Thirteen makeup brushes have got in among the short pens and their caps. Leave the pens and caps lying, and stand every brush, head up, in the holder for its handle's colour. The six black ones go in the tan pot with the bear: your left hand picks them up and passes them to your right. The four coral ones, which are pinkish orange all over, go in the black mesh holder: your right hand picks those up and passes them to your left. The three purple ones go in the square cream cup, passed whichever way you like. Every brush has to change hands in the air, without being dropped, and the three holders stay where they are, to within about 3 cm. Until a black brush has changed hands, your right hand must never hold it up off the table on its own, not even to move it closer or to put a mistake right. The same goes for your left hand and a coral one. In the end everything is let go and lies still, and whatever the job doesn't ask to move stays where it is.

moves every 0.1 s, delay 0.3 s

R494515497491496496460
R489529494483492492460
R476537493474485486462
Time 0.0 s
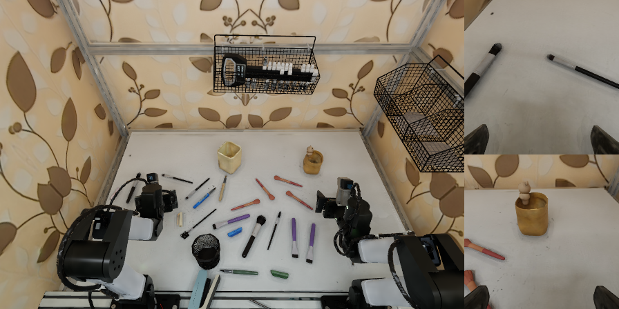C549 R586688369501534594600502499093 L428699375479555581597503523093

R463536495470478483481
R450527497468470479490
R444523494466466477500
R441518488466462475500
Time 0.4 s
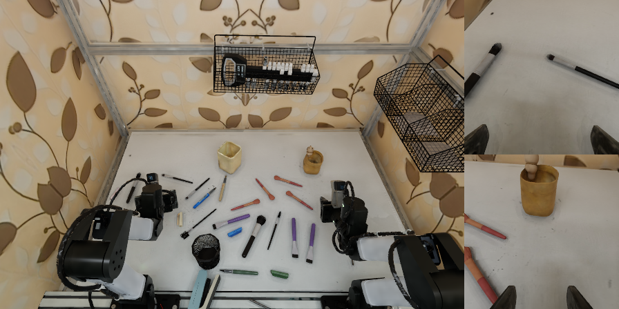C549 R580696368495551586599493510037 L428699375479555581597503523093

R440515482465460474500
R442513474466458472500
R444511470467456472500
R446508465469455472500
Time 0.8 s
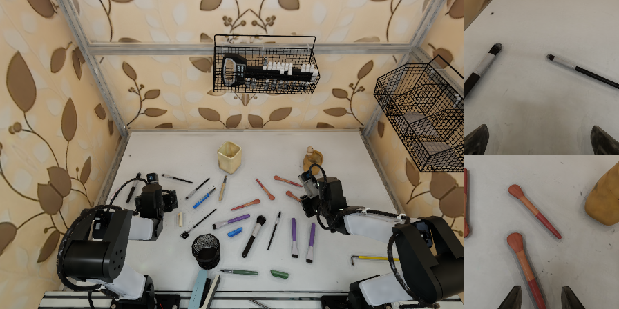C549 R560697371481575564585480549036 L428699375479555581597503523093

R448505463470455472500
R450503459472454473500
R453501457473454474500
R456499454476454475500
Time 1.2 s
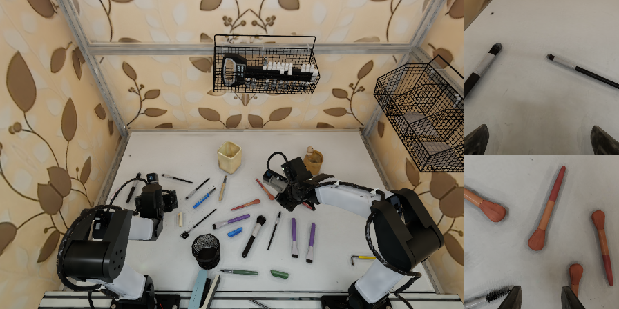C549 R537697368481592534549479585036 L428699375479555581597503523093

R456497454478455476500
R460494458483460481500
R465492463487466485500
R480493471491476489500
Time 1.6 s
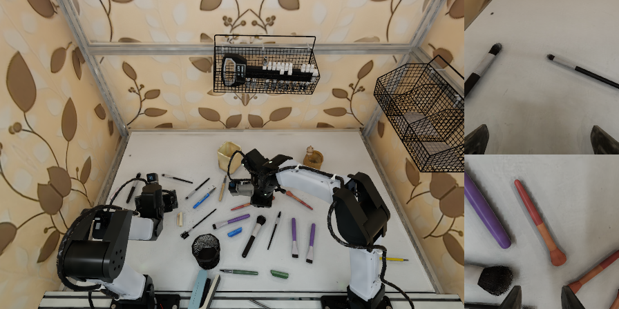C549 R514696362490599512501488599036 L428699375479555581597503523093

R488494479493484492500
R501498484494491493500
R506501487494496494500
R510503487494497494500
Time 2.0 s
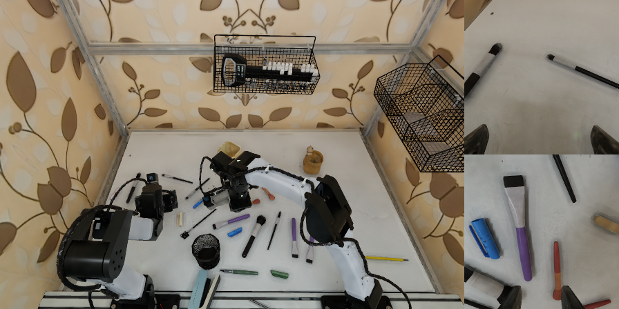C549 R500693356494600506472493596036 L428699375479555581597503523093

R509503488495498494500
R508503489495498495500
R508503489495498495500
R506502490496499496500
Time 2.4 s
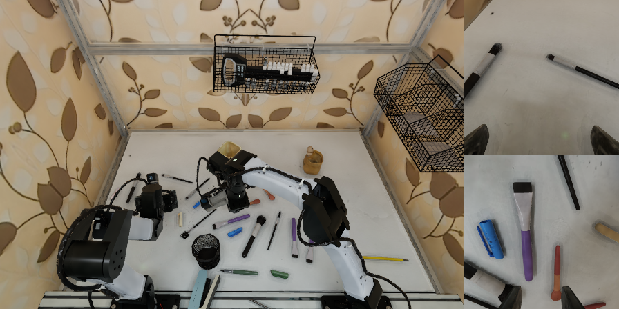C549 R500692356495600505470494595036 L428699375479555581597503523093

R504501492497499497500
R501500495
R500500498
hold
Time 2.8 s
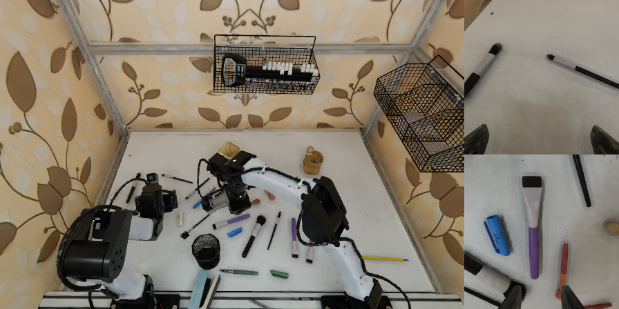C549 R501693354499600502468498595036 L428699375479555581597503523093

hold
hold
hold
R493507508503500505500
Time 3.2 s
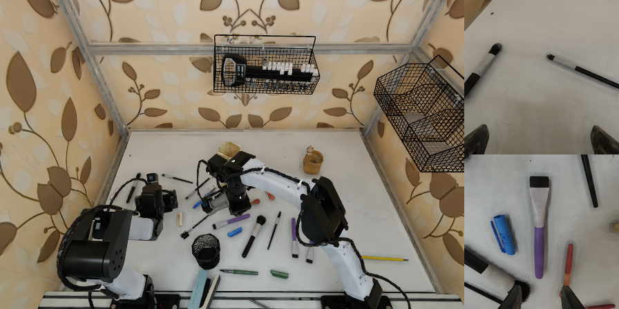C549 R501693353499600501468499595036 L428699375479555581597503523093

R485514516507500509500
R497533509504500505500
R512546500500501500500
R513538498
R506523502501501501500
R500512507502501502500
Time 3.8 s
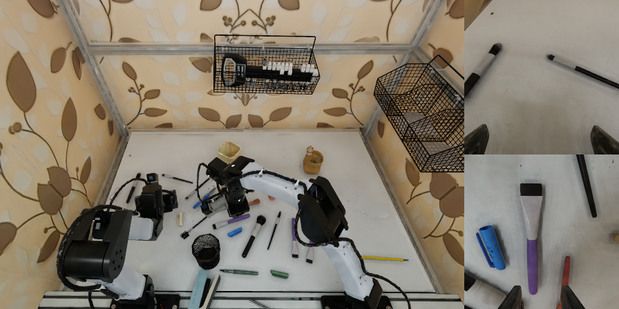C549 R501703353498600501467499594036 L428699375479555581597503523093

R503512505
R506512502 L501500500500500500460
R507511501 L502500500500501499460
R505507503 L507500502500503498476
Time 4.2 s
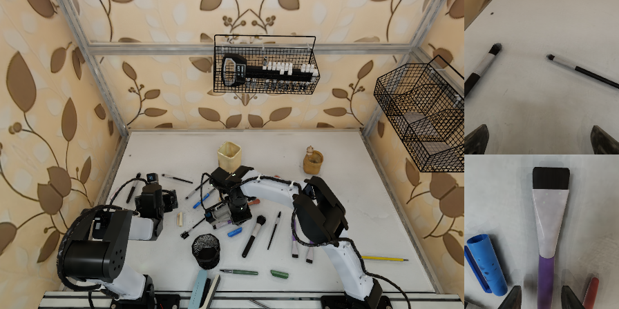C549 R502708352498600501467498594036 L428699375479555581597503523093

R505506503 L513499504500505496500
R505506503 L523495507501509493500
R505505502 L533491511502513490500
R508505500499501497465 L546484514503517485500
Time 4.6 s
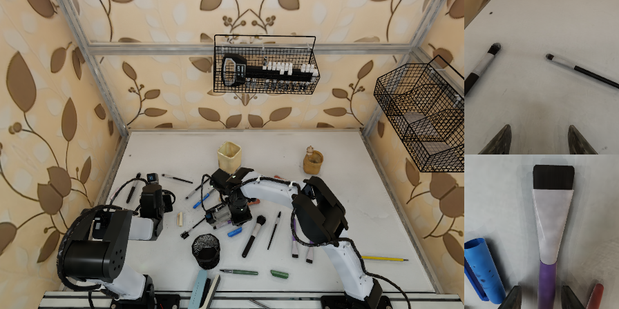C549 R503709352498600501467498594036 L429699375480555581598502522051

R511505497498501496465 L555478516504520481500
R510489497498500497486 L566471513504523476500
R509473495498500498488 L572464509504526472500
R507455493494500503488 L577457502504528470500
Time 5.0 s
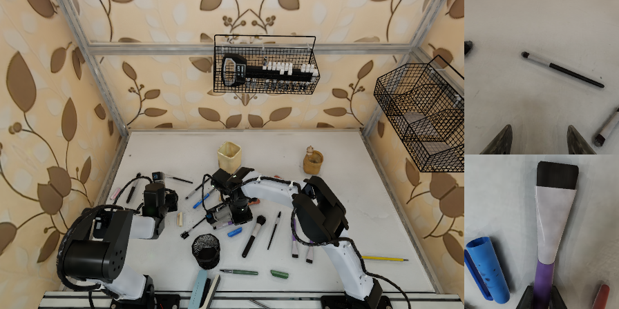C549 R503709351498600499467501594013 L439699377498557582599491509051

R501438492491500510488 L578452497504530469500
R500426509493513521490 L577449490503533471500
R504421524496526528490 L576447486503535473500
R515425534495539534490 L572447481504537476500
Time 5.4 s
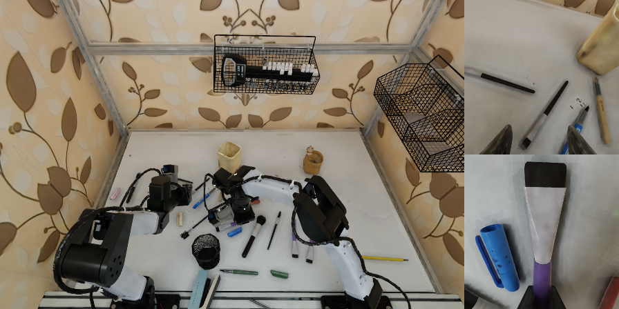C549 R505706350499600493468507594013 L460690379532551580593465485051

R521431537493546538490 L569448478505538479500
R518442526488539542490 L561452476506537483500
R508445519487529546490 L554455476508536486500
R493452507488513547490 L545463477508532488500
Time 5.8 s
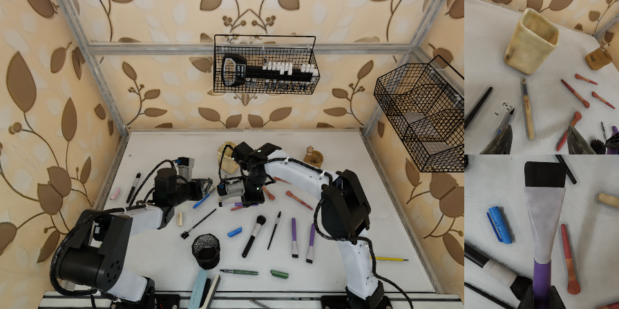C549 R513687360470595493499507600013 L481678375566538564572445458051

R484456499490502547490 L538468478508529490500
R478466495492495541490 L529472482508524492500
R479474494493492535490 L524474485509520494500
R483478496497493525490 L517479490508514495500
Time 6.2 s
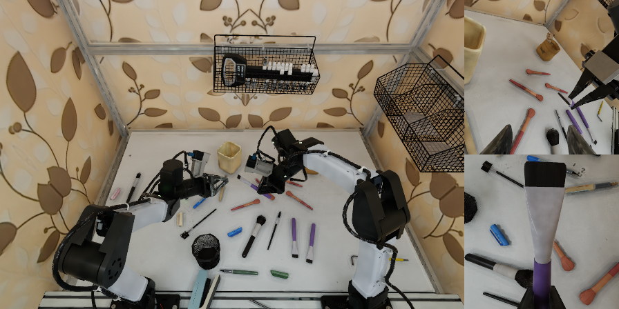C549 R520680365436576493521526594013 L494669370586527543550439438051

R488486498498495517490 L513483493507510497500
R492490497499497511490 L509487496506507498500
R493489498500497508490 L507487497506505498500
R495490499500498507490 L506489498506505498500
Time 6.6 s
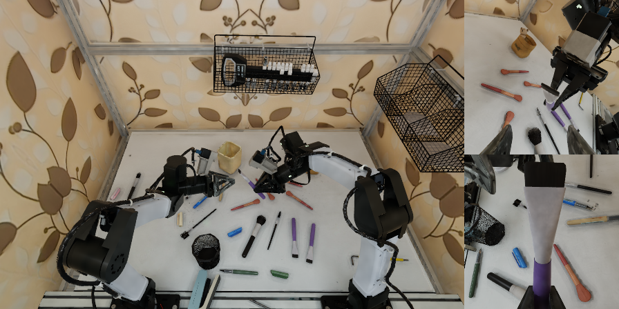C549 R517677364420558485509536593013 L499665367592522532538439431051

R495490500500498506490 L506490498505504498500
R496491500500499505490 L506490498505504498500
R496492500500499504490 L505490498505504499500
R497493501 L505491499505504499500
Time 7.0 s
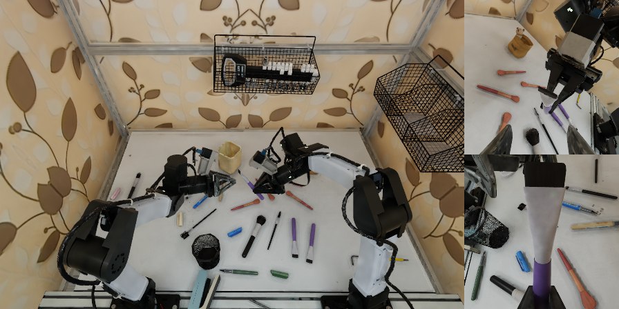C549 R516676363418555484507537593013 L499665367593521531537439430051

R498495501 L503493500504502499500
R499496501 L501497499
R499497502
R499497502
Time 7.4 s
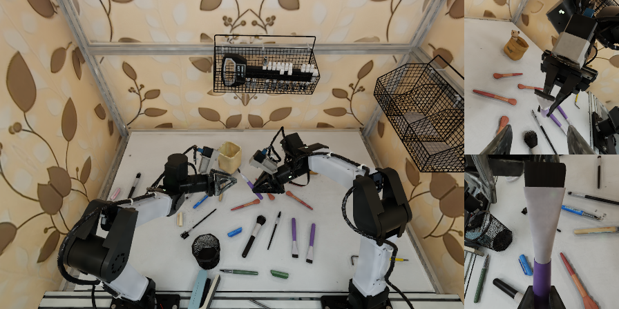C549 R515675363416552483505538592013 L501662366594519529534442426051

R500497502 L500502500
R500498501 L500502500
L500502500
L499502500
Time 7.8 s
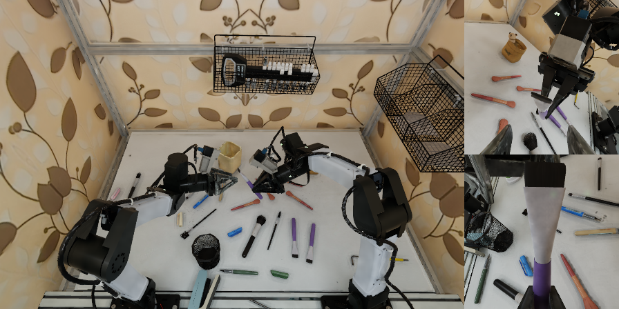C549 R515675363416552483504538593013 L501662366594518529534442425051

L499502500
L499502500
L499502500
L504502505500498500500
L509501511500495500500
L522504512499496500500
L531504513499498500500
L529499513500499500500
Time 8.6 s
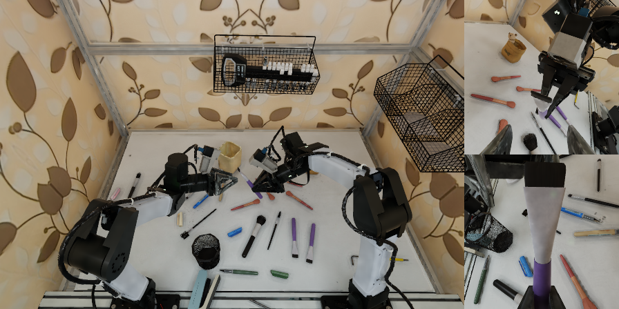C549 R515674363416552483504538593013 L502662366594518528534443425051

L522496512501499500500
L510493510502498499491
L504493509501497499491
L501494508501497499488
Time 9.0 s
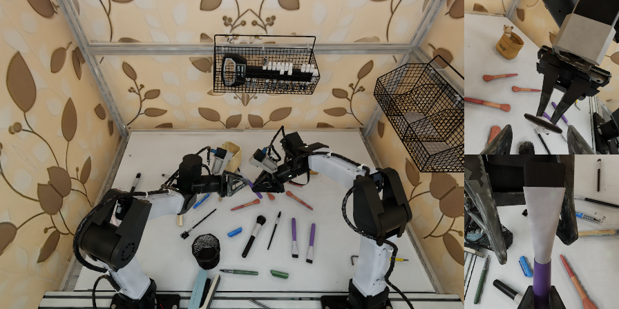C549 R515674363416552483504538593013 L511666367594520526533441426051

L501494507501497499492
L501494507501497499489
L501494507501498499493
L502495506501498499468
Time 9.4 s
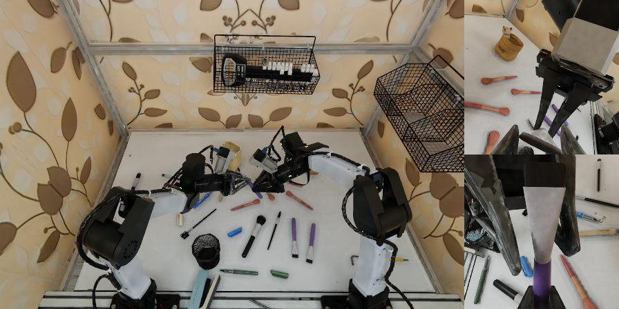C549 R515674363416552483504538593013 L512666368594520526533442426035

L501496504500499500471
L500498503500499500485
L500498503500499500485
L500499502500499500485
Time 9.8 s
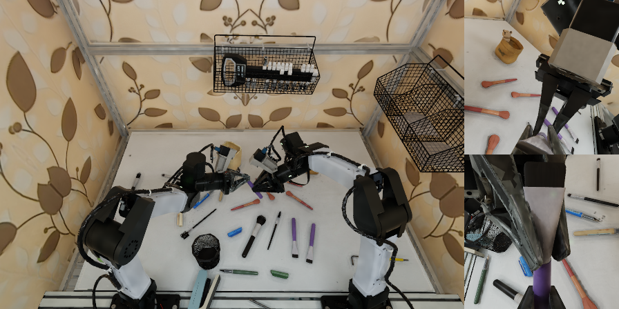C549 R515675364416552483505538592013 L513665369594519527533442426015

L500499502
R501501497500499500521 L499499502
R502501495499499499521 L499499502
R509497493499498498517 L495503498499499502490
R517493491498497496500 L491509491497501503490
R531495502499503489500 L483511500496495508490
R544499513500509482500 L476510510496489512490
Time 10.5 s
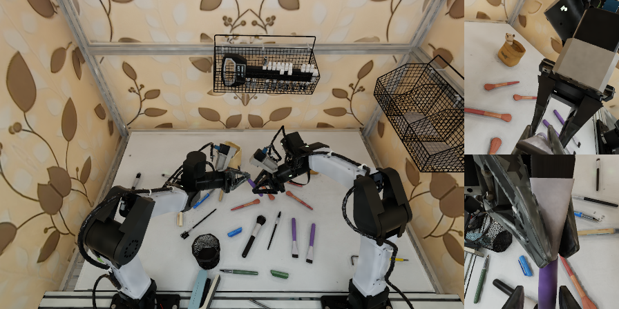C549 R516675363417552482504538592032 L513664371594519529535442426015

R557516514499515469500 L468510524497482520490
R565529510498518459500 L465508535499477526490
R573536506497521451500 L463505540500476534490
R581538506498524446500 L460507541499476539490
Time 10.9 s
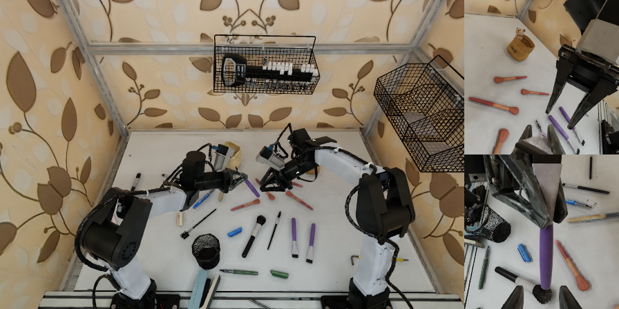C549 R526674367423562488515537592032 L509667374589529536546443433015

R583538506498524447500 L457498539501477542490
R582537504498523449500 L455496537501478543490
R570533500498519457500 L460497530500482537490
R558528496497515464500 L469496523500486531490
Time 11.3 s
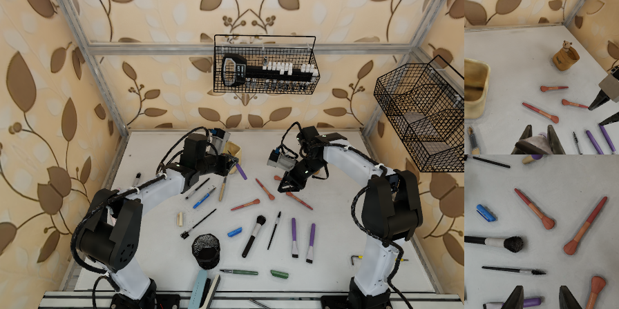C549 R545683370457590499547523585032 L500659391564548559576465446015

R541523495497510474500 L480499513499492522490
R528519494496507482500 L490499508499496514490
R519517493496504488500 L495505501498499509490
R514517492495503492500 L497508498498501506490
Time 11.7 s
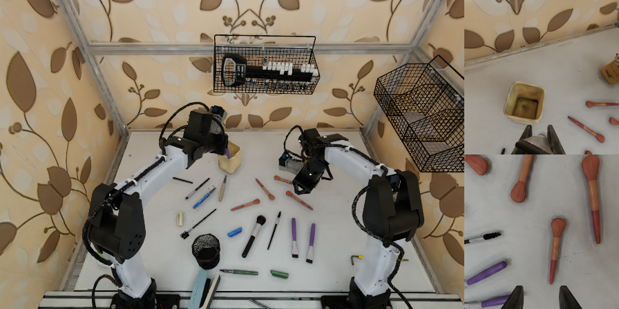C549 R560689371489599504563503577032 L492651403538558572591492459015

R511516491495502493500 L499510495497502505490
R509515492495502494500 L500509495497502503490
R509515492495502495500 L501508496498502503490
R508515492495502495500 L501507496498502502490
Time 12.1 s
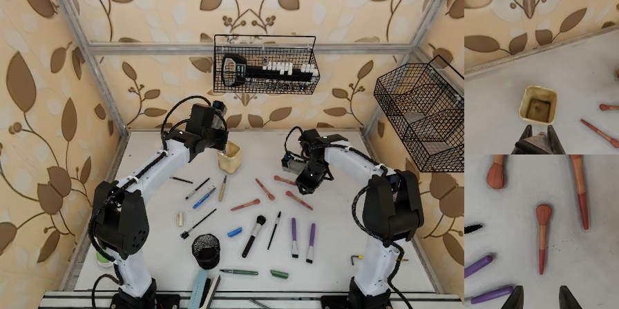C549 R563689371495600505565499576032 L490650404533560573592497461015

R507513493495502496500 L501507497498502502490
R505508496497501497500 L501506497
R503503498 L501505498
L501503499
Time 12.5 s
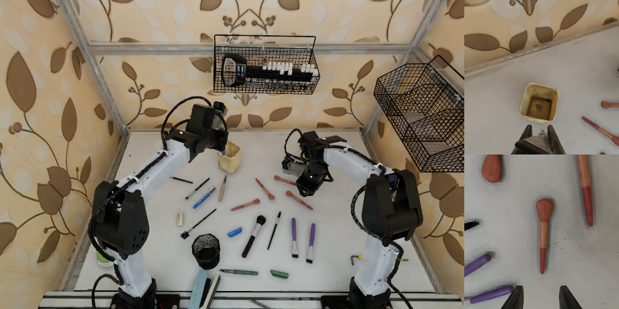C549 R564692370498600502566500575032 L490651404532561572592498461015

L501501499
hold
hold
R500507509505500502500 L503501504
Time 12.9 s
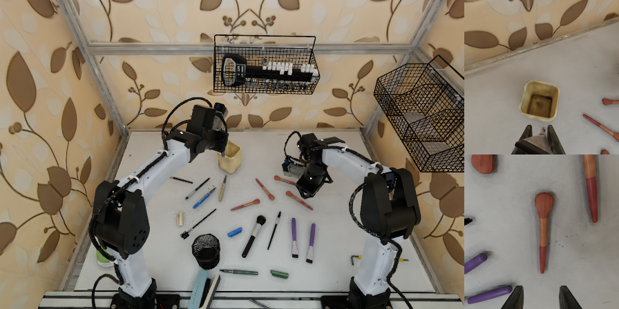C549 R565693369499600500566500575032 L490652404532562571592499460015

R501516519511500503500 L505500510
R506532509507500502500 L512499523501500499490
R510541499503501501500 L518495534503500498490
R506533498 L519491537504500498490
R502524503502499501500 L517490535505500497490
R498515509503498501500 L511495524504500497490
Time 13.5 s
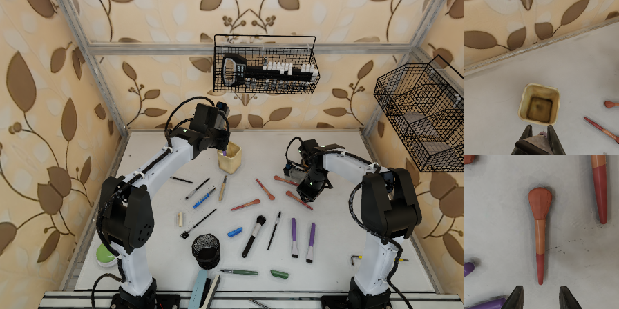C549 R568703368499600501568500573032 L493653410532562571592499460015

R498513507502498501500 L507501515503500498490
R499510505 L505519509500500499490
R499506504 L505532509498500499490
R499506503 L504549508496500500490
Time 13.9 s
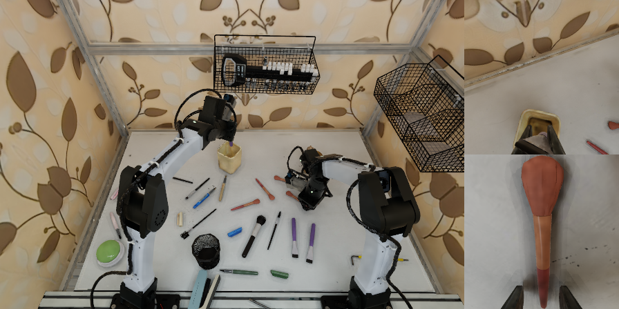C549 R569710366500600500568501573032 L497655418533561572591499460015

R499506503 L503563506493500501490
R499506503 L502561504493500501490
R499506503 L502552504494500501490
R500506500500498500468 L501533504497500500490
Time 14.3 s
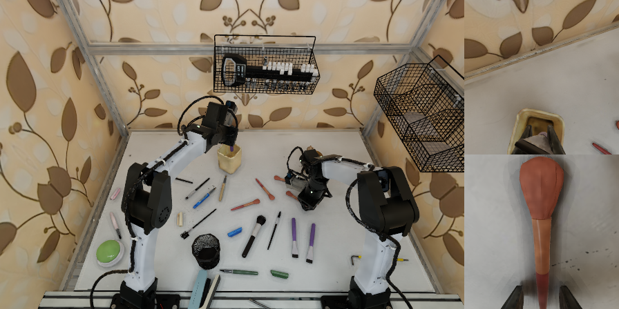C549 R569710366500600500568501573032 L498668419531565569591499460015

R501506496498498500468 L501519504499499499490
R500494495498499500487 L501508503
R499481493497499501493 L500503503
R491465497500500505493 L500503502
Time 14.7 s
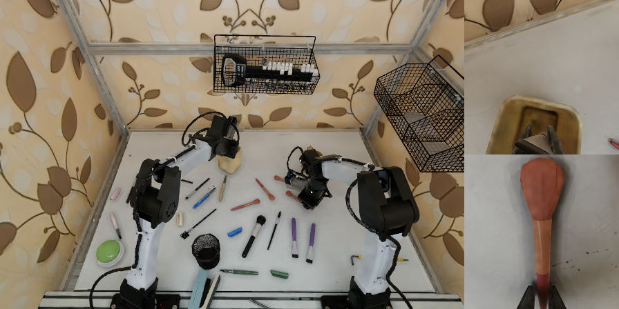C549 R569710366499600500568501573008 L498683419529571564591499459015

R484450503503500508493 L500503502
R470443517511500516493 L500503501500500498517
R460444525516501522493 L500504501500500498517
R450458517512502529493 L499504501499500499515
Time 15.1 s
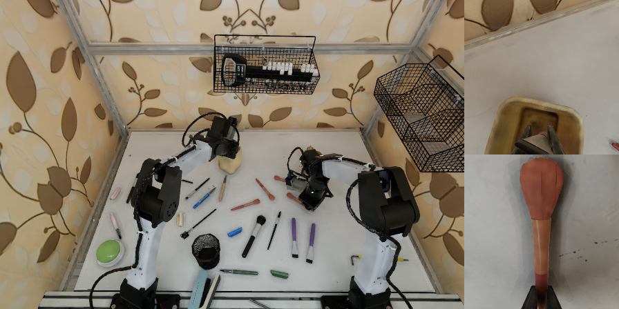C549 R569706364499600496568504573008 L498683420530571564591499459015

R443468511509502533493 L498503500
R434467510507502539493 L496491493
R429463508507501543493 L494477486497500499500
R427457507506499546493 L498462475496504495500
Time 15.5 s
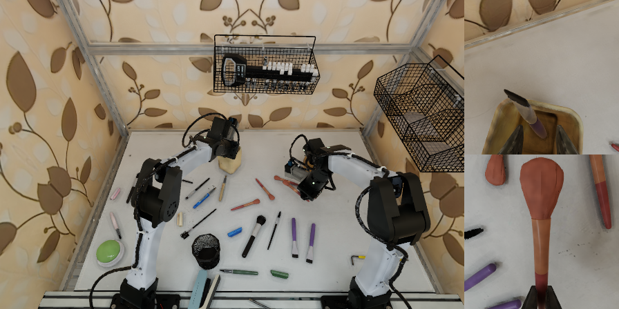C549 R559695368479598505570511571008 L499684420530571564591498459031

R427452506506497548493 L503446466496507491500
R430454504504494547493 L510438452494514483520
R432457501503491546493 L515439441492519477520
R437456497505487541493 L511447425487524471510
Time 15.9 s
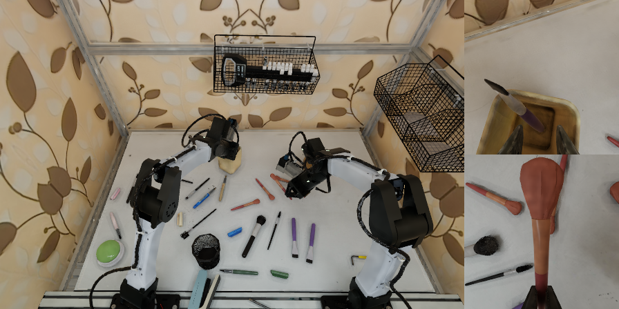C549 R543690369446584507564535568008 L499681415534573560590493457031

R442457494506484538493 L505454414483526468500
R450462492507483532493 L501460415483525467500
R457467490508483528493 L501460420485524468500
R465472490508485523493 L506470434488521473500
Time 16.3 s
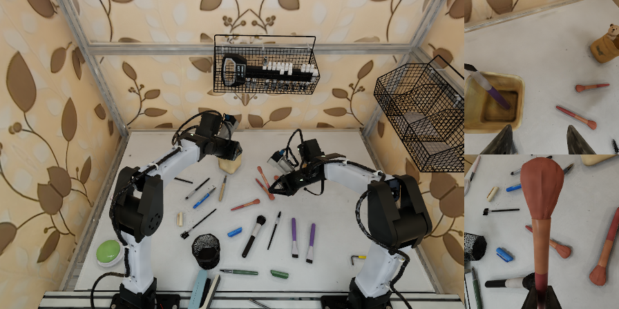C549 R527682368420560503544555571008 L501667397561566544576467444051

R471475490508487519493 L509480446490518477500
R478479493507490514493 L510490461492513484500
R484483494506492511493 L508497471493509490500
R488486496504494509493 L505491483497506493500
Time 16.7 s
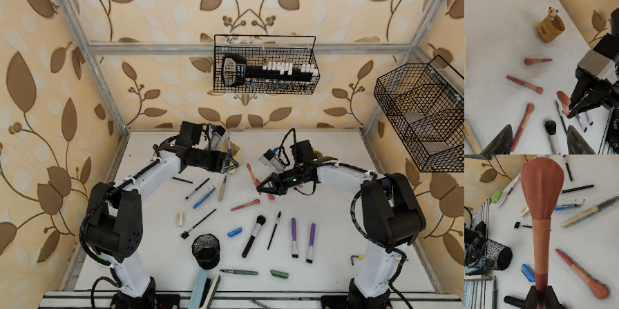C549 R518677365411545495525558577008 L501662377582552522554441440051

R490488497504495508493 L503487489500504495500
R491489497503495507493 L501486492501503496500
R491490496503495506493 L501487492501503497500
R491490496503495506493 L500488492501503497500
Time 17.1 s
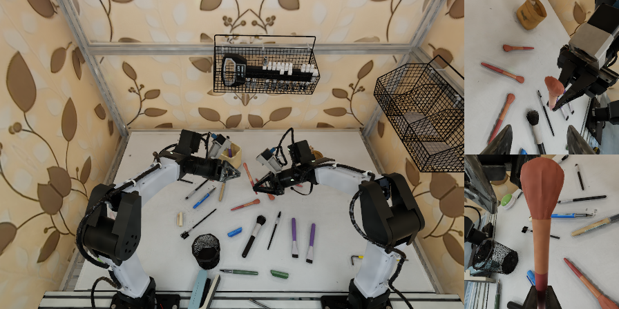C549 R516676365409541494521558579008 L502664372586548514547433442051

R492491497503496505493 L500488493501502497500
R495492499503497504493 L500489493501502498500
R498495501502498503493 L500492494
R499497501 L500497496
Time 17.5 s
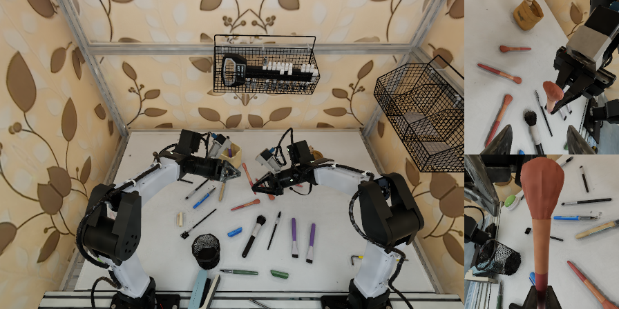C549 R514674364408538491516558580008 L503663371587547513545433441051

R500499502 L499501498
R500499502 L499503499
R500498502 L499502500
R500498502
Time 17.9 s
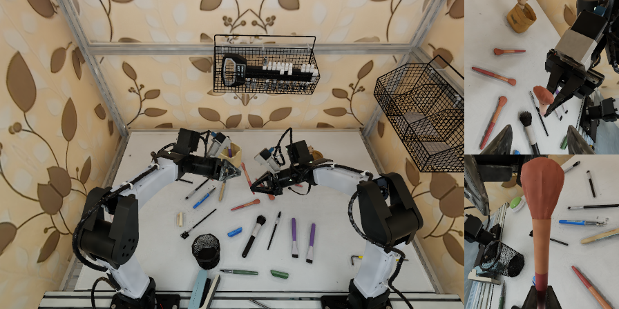C549 R514674363407536490513558581008 L503660370588545513543433440051

R500498502
R500498502
R501499502
hold
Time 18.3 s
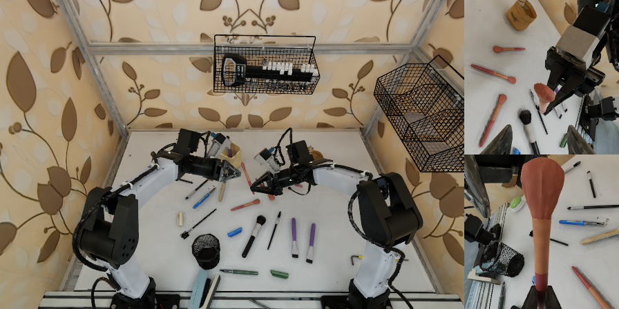C549 R514674364407535490513557581008 L503661369588546512543432440051

hold
hold
hold
L506500508502498500500
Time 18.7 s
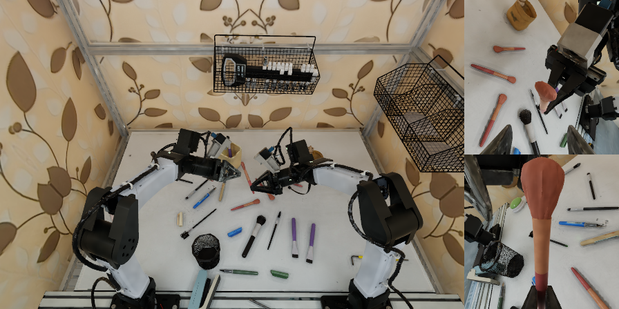C549 R513673364407535490513556582008 L503661370588546512543432440051

L512500514503495500500
L522504515502496500500
L531511514501498501500
L528513511
L520510510500498501500
L509503510501497501493
L505501511502497501493
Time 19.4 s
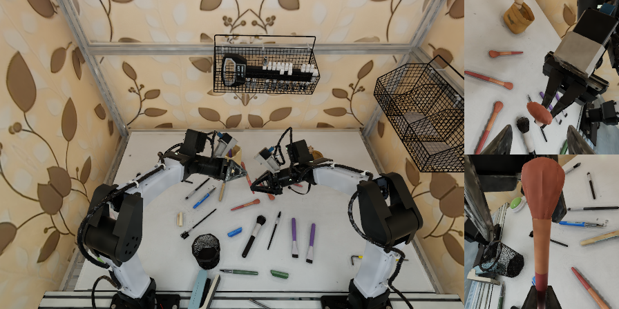C549 R514673364407535490513557581008 L510663370588546511542432440051

L504501510502497501488
L504503509501497501492
L504503508501498501489
L504503508501498501493
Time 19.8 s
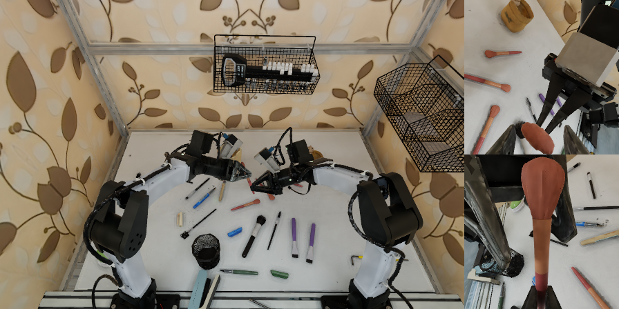C549 R514673364407535490513557581008 L512663371588546511543432440041

L503502506501498501466
L502501504501498500470
L500500503501499500489
L499501504501498500490
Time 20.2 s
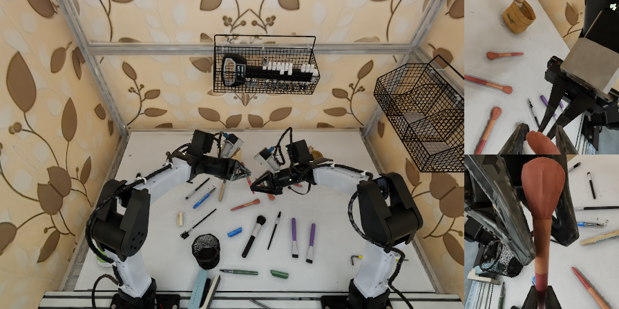C549 R514673364407536490514557581008 L513664372588546511543432440011

L499501504501499500490
L499501504
R500500497499500500523 L499501503
R501501495499499499523 L499501503
R508497492499498499518 L495498497501501501490
R515494489499497498500 L491494487499504501490
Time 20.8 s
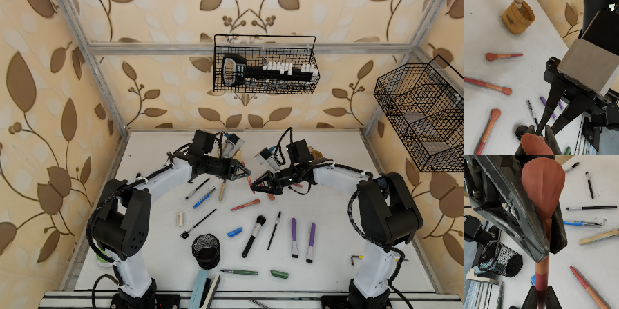C549 R514674364407536491514556581013 L513664373588546513544433440011

R527495499501501492500 L481500477501506504490
R538497510503505487500 L472503469502508507490
R545511518505507476500 L461503450507513511490
R547527519505508466500 L455504435510518513490
